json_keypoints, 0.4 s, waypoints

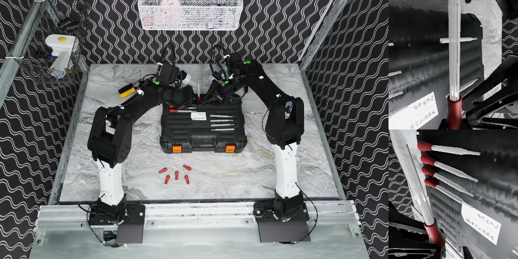R 415 -31 150, -11 75 -65, -4 -66 -75, 17. L 413 3 152, 18 -75 -64, -10 -66 74, 10. Camera -148 40 944, 48 -2 -88, -2 -100 2
{"right": {"points": [429.2, -121.1, 227.9, 416.2, -19.1, 163.4, 414.8, -43.4, 135.8]}, "left": {"points": [391.5, 92.3, 228.5, 411.8, -7.2, 162.8, 414.9, 12.8, 140.4]}}

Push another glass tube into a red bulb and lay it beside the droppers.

{"right": {"points": [421.8, -144.7, 251.3, 413.8, -57.1, 167.8, 425.9, -83.9, 146.4]}, "left": {"points": [374.3, 98.3, 239.5, 378.7, 15.9, 151.7, 385.9, 30.8, 140.4]}}
